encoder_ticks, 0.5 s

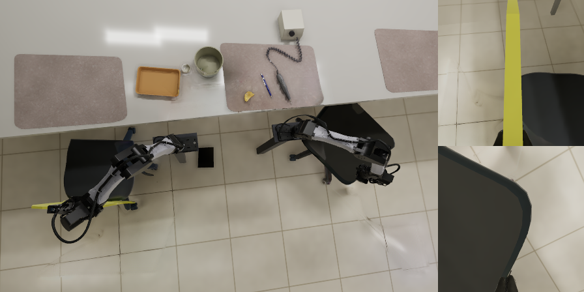R joints -124 155 99 -24 -2 -1, -268 -724 -160, -8 -18 -98, -85 53 -3, 0. L joints 125 121 91 -22 31 32, -238 799 119, 11 73 -67, 99 -14 1, 11. Camera -225 244 1379, 14 -10 -98, -12 -99 9
641,3809,3175,1777,2030,2033,0,3472,3427,3089,1797,2403,2412,11

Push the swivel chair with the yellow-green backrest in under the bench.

564,3999,3311,1896,1963,2015,0,3372,3257,2834,1929,2326,2310,0
